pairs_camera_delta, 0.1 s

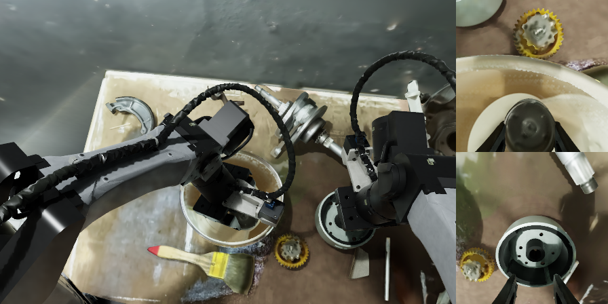R 215 104 617, -1 30 95, 99 -11 4, 40. L 26 113 662, 43 58 69, -49 79 -36, 48. Camera 700, 0 -36 -93

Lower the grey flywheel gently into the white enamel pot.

R: position x=+0 y=+0 z=+0 grip=-1 | L: position x=-17 y=-38 z=-41 rotation rx=+2.2 ry=+0.5 rz=-2.7 grip=-45
